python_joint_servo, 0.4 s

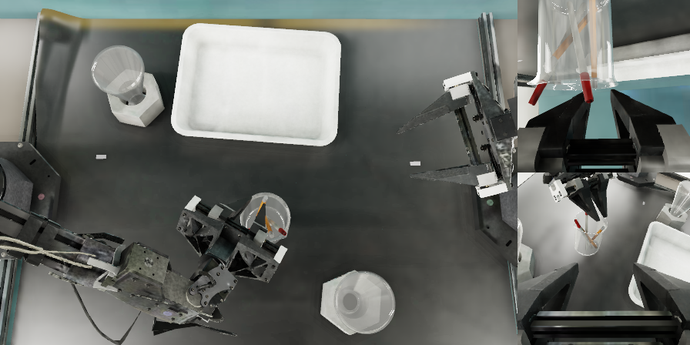R joints -37 -45 64 76 46 -108, 30 -194 227, -19 89 -40, 93 30 22, 55. L joints -24 21 13 56 66 67, -26 17 108, 68 -35 -64, 48 87 3, 18. Camera -161 -1 813, 26 1 -96, 2 -100 -1
right.servo_j([-0.638, -0.780, 1.121, 1.321, 0.797, -1.893])
right.gripper.move(0.055)
left.servo_j([-0.425, 0.365, 0.226, 0.986, 1.157, 1.165])
left.gripper.move(0.018)

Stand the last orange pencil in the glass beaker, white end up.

left.servo_j([-0.509, 0.249, 0.141, 0.908, 1.318, 1.278])
left.gripper.move(0.038)
